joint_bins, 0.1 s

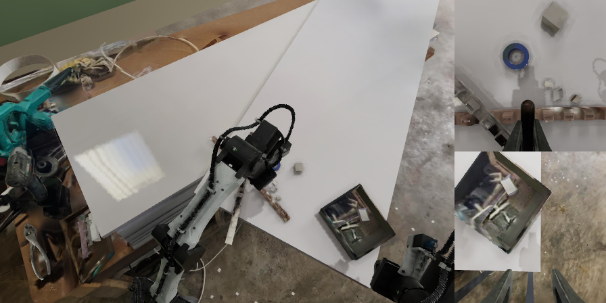R joints -6 79 99 -78 -2 -2, 307 -258 325, 53 -2 -85, -5 -100 -1, 42. L joints -15 121 142 -89 5 12, 431 97 283, 34 -19 -92, -48 -88 0, 12. Camera 97 52 970, 46 21 -86, 42 -91 0

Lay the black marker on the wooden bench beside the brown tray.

128 128 128 128 128 128 115 128 128 127 129 128 128 15
